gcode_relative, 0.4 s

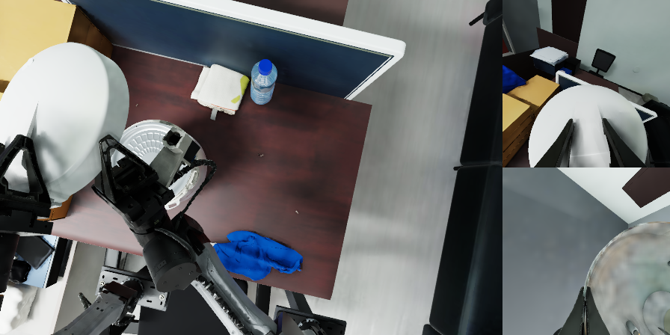R 381 172 519, 64 22 74, 24 85 -46, 3. L 352 264 539, 94 22 -27, 29 -91 28, 39. Camera 375 6 836, 6 0 -100, 22 -97 1

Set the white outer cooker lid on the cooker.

T1 G91 G1 X4.3 Y8.3 Z0.1 A6.8 B-2.2 C1.2 S0.0
T2 G91 G1 X0.4 Y3.4 Z9.2 A6.9 B-2.5 C0.9 S0.0
